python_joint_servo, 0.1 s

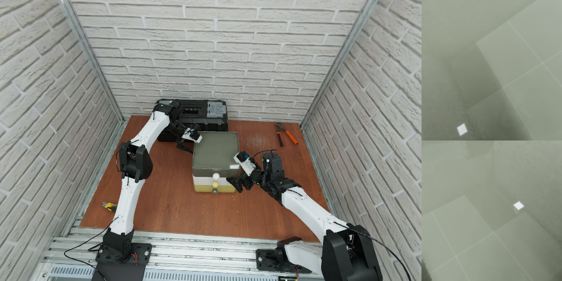R joints 18 69 37 -6 -32 -21, 294 -121 158, 48 71 -52, 82 -58 -3, 92. L joints -15 142 142 -83 46 109, 445 58 151, -12 -71 -69, -82 46 -33, 92. Camera -123 -25 859, 64 2 -77, 4 -100 1
right.servo_j([0.314, 1.205, 0.649, -0.103, -0.560, -0.359])
right.gripper.move(0.092)
left.servo_j([-0.266, 2.486, 2.480, -1.456, 0.796, 1.903])
left.gripper.move(0.092)

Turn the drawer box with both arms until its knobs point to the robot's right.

right.servo_j([0.313, 1.223, 0.676, -0.033, -0.609, -0.387])
left.servo_j([-0.280, 2.440, 2.438, -1.466, 0.888, 1.896])
